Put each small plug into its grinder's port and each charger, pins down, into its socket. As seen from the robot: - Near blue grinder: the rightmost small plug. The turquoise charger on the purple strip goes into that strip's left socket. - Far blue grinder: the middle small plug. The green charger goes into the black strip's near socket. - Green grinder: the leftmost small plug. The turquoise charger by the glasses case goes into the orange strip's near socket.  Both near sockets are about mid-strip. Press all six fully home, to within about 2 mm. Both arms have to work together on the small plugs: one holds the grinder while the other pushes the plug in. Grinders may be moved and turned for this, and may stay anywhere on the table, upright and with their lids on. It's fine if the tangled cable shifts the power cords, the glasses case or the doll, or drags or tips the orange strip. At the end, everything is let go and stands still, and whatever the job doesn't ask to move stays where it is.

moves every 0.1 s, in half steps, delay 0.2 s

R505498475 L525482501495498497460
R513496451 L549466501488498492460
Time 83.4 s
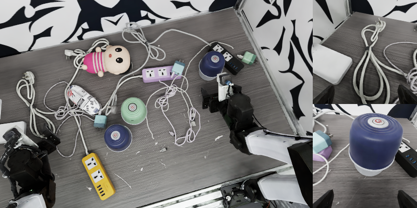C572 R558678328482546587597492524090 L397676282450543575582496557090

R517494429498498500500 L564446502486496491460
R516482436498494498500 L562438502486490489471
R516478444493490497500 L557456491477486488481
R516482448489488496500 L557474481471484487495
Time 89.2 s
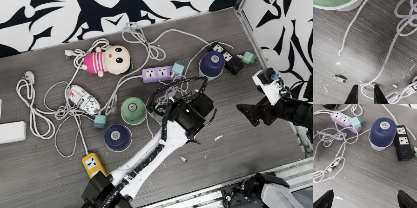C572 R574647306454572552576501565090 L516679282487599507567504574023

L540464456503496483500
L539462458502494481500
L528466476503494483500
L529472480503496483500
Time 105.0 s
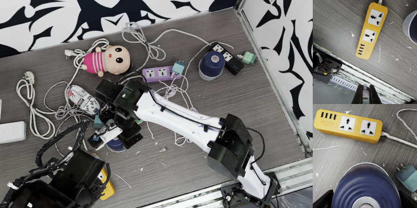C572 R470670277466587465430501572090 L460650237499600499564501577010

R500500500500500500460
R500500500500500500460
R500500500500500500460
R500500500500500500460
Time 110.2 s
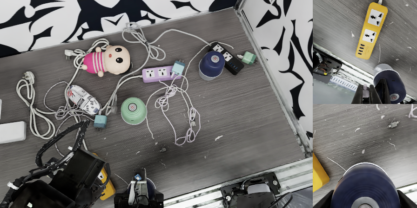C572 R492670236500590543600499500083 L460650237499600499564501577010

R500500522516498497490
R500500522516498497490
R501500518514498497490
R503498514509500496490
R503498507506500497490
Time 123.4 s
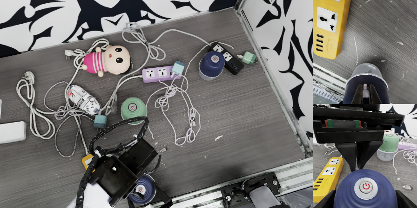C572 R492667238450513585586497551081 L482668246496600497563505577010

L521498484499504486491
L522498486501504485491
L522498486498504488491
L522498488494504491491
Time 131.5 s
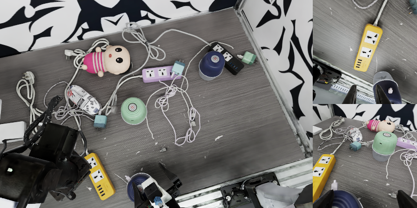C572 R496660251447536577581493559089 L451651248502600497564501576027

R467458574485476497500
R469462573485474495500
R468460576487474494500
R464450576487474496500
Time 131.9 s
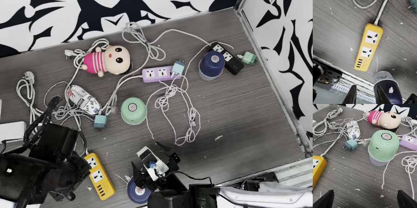C572 R495661266446550568576495565089 L451651247502600497565501576027

R462442577489474498500
R462448577491472496500
R467460574492474491500
R473466552497478493500
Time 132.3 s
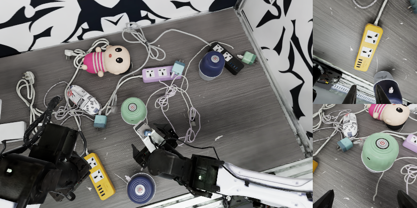C572 R493661280444561556570498571089 L451651247502600497565501576027

R476464543499480496500
R477460541502484498500
R476458545502486500500
R479454549504490501500
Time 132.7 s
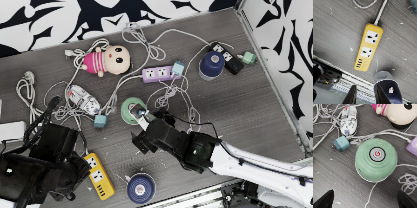C572 R491662288444570545563500578089 L451651247502600497565501576027

R481454540507492503500
R483454536509494502500
R483456536509494504500
R483454538511496504500
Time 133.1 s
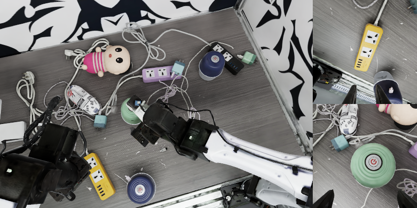C572 R490662292445574539559502581089 L451651247502600497565501576027

R485454540511498504500
R483452538511498504500
R484452534511498506500
R485452529514500508500
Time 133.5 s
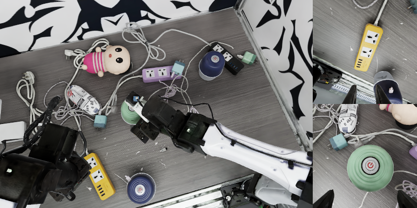C572 R490663295446576535557502582089 L451651247502600497565501576027

R487454525514500508500
R485452525516502509500
R485452525516502509500
R485452527516502509500
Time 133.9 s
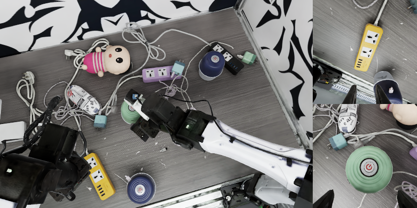C572 R490663295446577534556503583089 L451651247502600497565501576027

R487454525514502509500
R490464520512502508500
R495476515509504506500
R498484509505502503500
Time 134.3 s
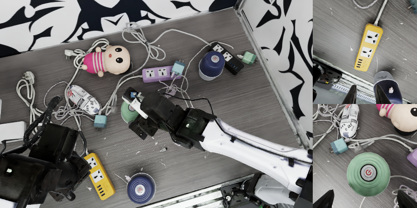C572 R488660297444575536555501583089 L451651247502600497565501576027

R499486504
R500490502
R502494500
R502496500
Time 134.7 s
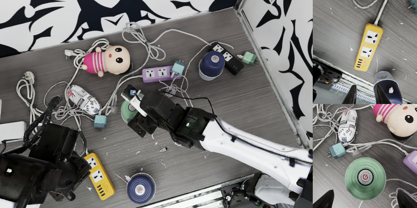C572 R488658299444573538556500583089 L451651247502600497565501576027

R502496498
R502496498
hold
hold
hold
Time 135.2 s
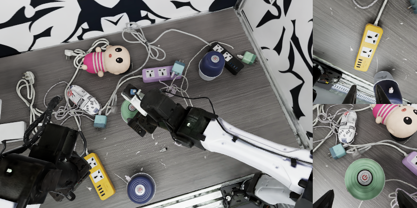C572 R488657299443573539556500583089 L451651247502600497565501576027

R502504498
R502504498
R500504498
R502504498
R487520507500496500500
R478532514500494500500
R469542520500492500500
R467546519500492498500
R470542514500492500500
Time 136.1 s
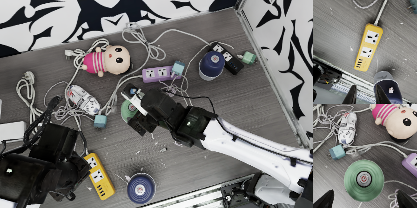C572 R487658300443572539556499583089 L451651247502600497565501576027

R476532511500494502500
R478528510
R481530508
R483534505
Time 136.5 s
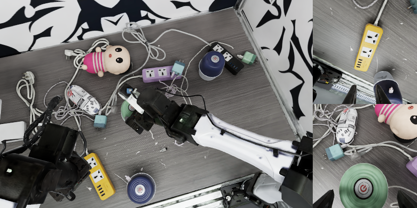C572 R485662302443573537554499584089 L451651247502600497565501576027

R485536505
R487540505
R488536502
R492534500
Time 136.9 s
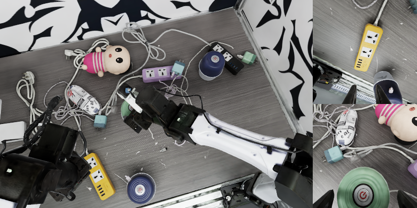C572 R483664303442572538554499584089 L451651248502600497565501576027

R496530499
R496530499
R497530496
R497532496
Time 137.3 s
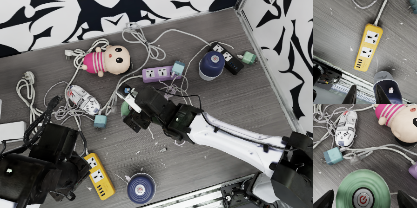C572 R482665303441571538553499584089 L451651248502600497565501576027

R499530496
R501522496
R501512496
hold
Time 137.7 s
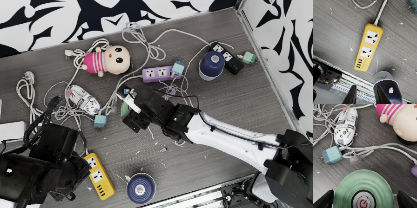C572 R482668303442572537553500585089 L451651248502600497565501576027

hold
hold
hold
R500500500500498500460
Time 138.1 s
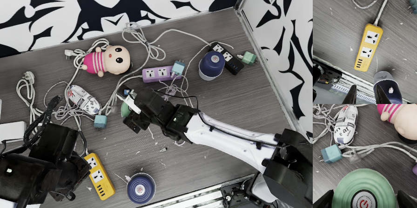C572 R482668303442572537553500585089 L451651248502600497565501576027

R500500500500498500460
R500500500500500500460
R502500500500500500460
R502500502500500500460
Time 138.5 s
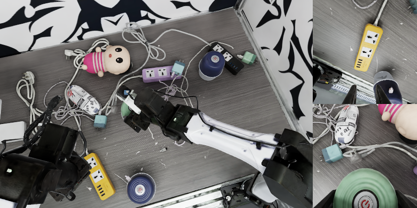C572 R482668303441572536552500585079 L451651248502600497565501576027

R504466501500504500490
R508432500500508500490
R520422500500520500490
R529414503502532502490
R536416507505546507490
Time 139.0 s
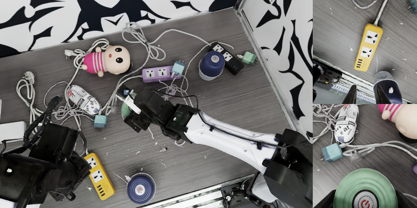C572 R483668302443574535553500585079 L451651248502600497565501576027

R533416512511552512490
R532418516513558516490
R536420517516562517490
R542426518516564517490
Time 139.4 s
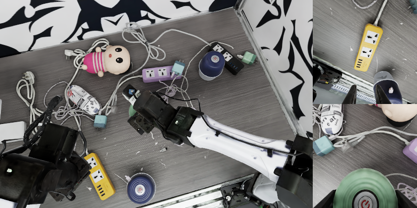C572 R489667301456579542566498575079 L451651248502600497565501576027

R545430520516566517490
R547430521516566517490
R549430521518568517490
R549428519519568515490
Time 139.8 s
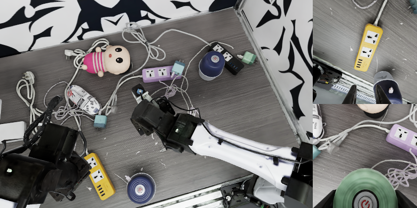C572 R495666301469579553583496555079 L451651248502600497565501576027

R549424519520568517490
R547422521521568516490
R545422524523568516490
R549430523523568512490
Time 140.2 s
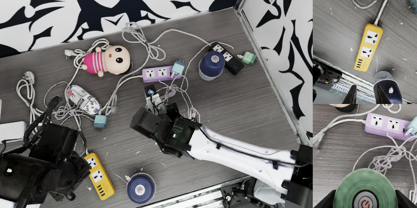C572 R503666300486579560595494531079 L451651248502600497565501576027

R551440521522568508490
R556450518519566504490
R560454515518566500490
R563452512520566500490
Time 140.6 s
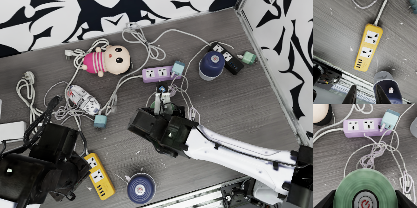C572 R509663301501577563600496502079 L451651248502600497565501576027

R563450512520566498490
R567450511522564496490
R571450511521562494490
R573454510521558492490
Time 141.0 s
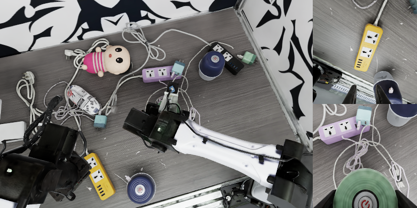C572 R514663300519578560596497473079 L451651248502600497565501576027

R575456510520556490490
R565464512518546488490
R557474511518536488490
R545482512518522488490
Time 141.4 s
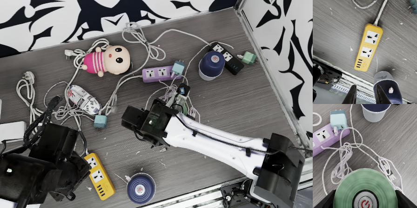C572 R520663300534577553586498449079 L451651248502600497565501576027

R537488511516512489490
R532486510514506487490
R529488511513504485490
R525486513514502487490
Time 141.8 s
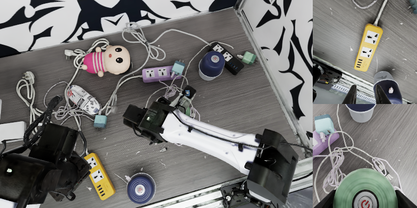C572 R523666300539577550579499439079 L451651248502600497565501576027

R523486514514502487490
R525484513513502485490
R525490512512502488490
R524494510512502488490
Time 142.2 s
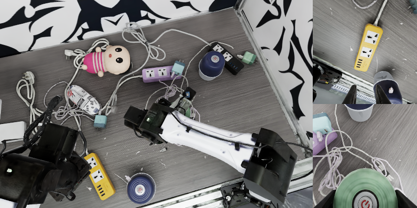C572 R523668300540576551579499439079 L451651248502600497565501576027

R524498510510502488490
R522498508508502488490
R519498504506502491490
R519498504504502491490
